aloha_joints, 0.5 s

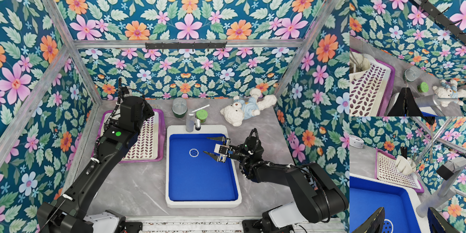R joints 17 86 25 56 -51 -37, 300 -75 177, 37 93 -7, 79 -27 54, 60. L joints -22 74 73 -20 -18 -39, 403 195 339, 93 -5 -36, 14 -86 49, 2. Camera -109 70 892, 63 0 -78, -1 -100 -1
[-0.387, 1.297, 1.273, -0.352, -0.314, -0.677, 0.02, 0.301, 1.505, 0.442, 0.985, -0.892, -0.647, 0.64]

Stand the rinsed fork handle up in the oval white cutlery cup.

[-0.390, 1.685, 1.913, -0.958, -0.721, -0.899, 0.01, 0.301, 1.511, 0.443, 0.987, -0.892, -0.648, 0.64]
